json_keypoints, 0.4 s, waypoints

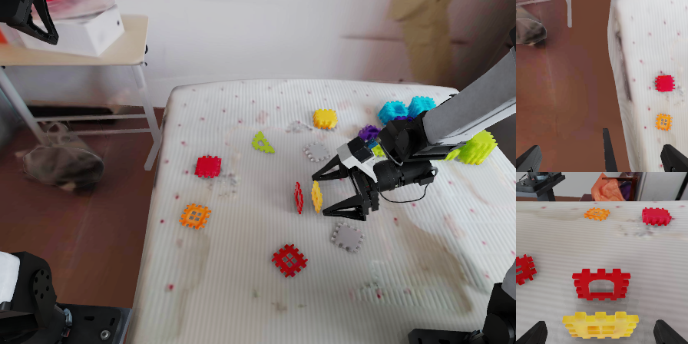R 273 -105 34, -16 92 -35, 99 17 -1, 84. L 276 350 321, 47 -2 -88, -3 -100 1, 95. Camera -99 22 501, 67 1 -75, 5 -100 3
{"right": {"points": [291.7, -216.0, 76.2, 221.1, -113.9, 34.8, 323.9, -96.4, 34.0]}, "left": {"points": [219.7, 352.6, 427.1, 274.4, 292.6, 321.8, 277.7, 407.1, 320.6]}}

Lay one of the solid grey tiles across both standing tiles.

{"right": {"points": [292.1, -215.6, 76.9, 216.6, -114.5, 34.9, 329.5, -95.2, 34.5]}, "left": {"points": [219.6, 352.6, 427.2, 274.4, 292.6, 321.9, 277.6, 407.1, 320.7]}}
